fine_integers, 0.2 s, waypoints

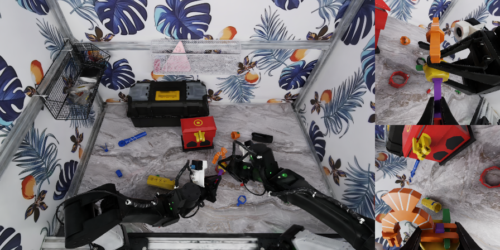R 258 -80 178, 49 64 -59, -12 -62 -77, 40. L 212 -53 166, 66 -72 -22, -50 -64 59, 8. Camera -122 54 900, 63 1 -78, 1 -100 0
25842,-8045,17789,-22176,4052,-5195,4017,21196,-5335,16645,19538,-1809,11551,845

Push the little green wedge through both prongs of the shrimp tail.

25843,-8053,17773,-22187,4068,-5197,0,21195,-5334,16643,19539,-1810,11551,0
